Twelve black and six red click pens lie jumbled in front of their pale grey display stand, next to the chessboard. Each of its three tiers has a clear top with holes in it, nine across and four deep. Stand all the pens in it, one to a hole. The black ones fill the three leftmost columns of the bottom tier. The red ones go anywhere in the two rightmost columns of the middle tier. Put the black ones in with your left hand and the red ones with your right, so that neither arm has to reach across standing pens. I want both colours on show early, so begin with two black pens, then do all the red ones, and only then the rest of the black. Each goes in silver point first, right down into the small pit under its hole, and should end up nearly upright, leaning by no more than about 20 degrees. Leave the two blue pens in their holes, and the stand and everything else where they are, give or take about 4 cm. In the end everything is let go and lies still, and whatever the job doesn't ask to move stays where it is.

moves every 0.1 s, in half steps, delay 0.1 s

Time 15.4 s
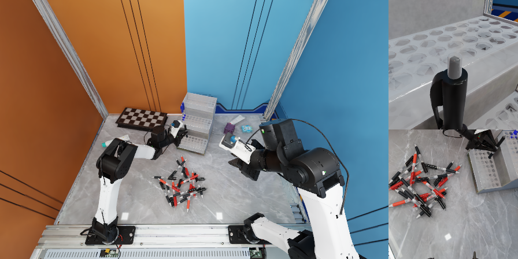C550 R531620322451573548548476585028 L489688408577519560561503421010

L504536503488500508500
L502534500489500506500
L500532500491500505500
L498522500493500503500
L498512500
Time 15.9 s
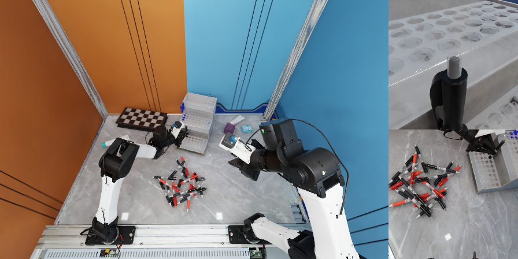C550 R531620322451573548548476585028 L490692409577523559561502420010

L498510500
L498510500
L498510500
L498508500
L498508500
L498508500
L500508500
L500508498
L498508498
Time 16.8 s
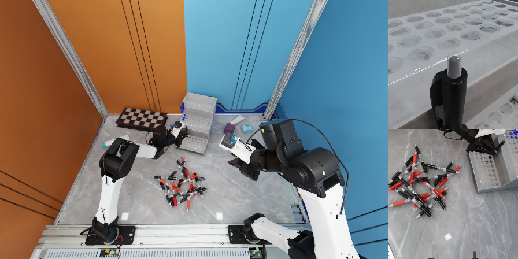C550 R531620322451573548548476585028 L490692409577524559560502420010

L498508498
L498508498
L498508498498500502508
L498506498498500502508
L500504498500500502506
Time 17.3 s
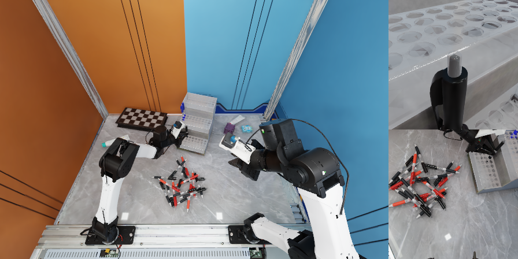C550 R531620322451573548548476585028 L490693409577525559561501420014

L500494500
L502488502
L500488502
L496484497
L491482494
L474470477
